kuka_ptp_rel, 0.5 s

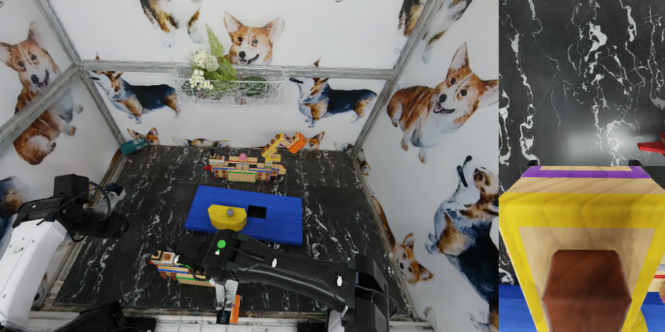R joints 71 98 87 -77 15 -103, 140 -14 156, 25 -5 -97, 7 100 -3, 32. L joints 15 67 60 -63 8 22, 249 342 167, 37 -6 -93, -15 -99 0, 53. Camera -49 -51 803, 65 0 -76, 2 -100 2

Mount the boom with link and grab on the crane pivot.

R: PTP_REL {A1 -0.17, A2 0.61, A3 -3.05, A4 0.81, A5 -2.66, A6 -0.47}
R: GRIP(0.0)
L: GRIP(53.8)
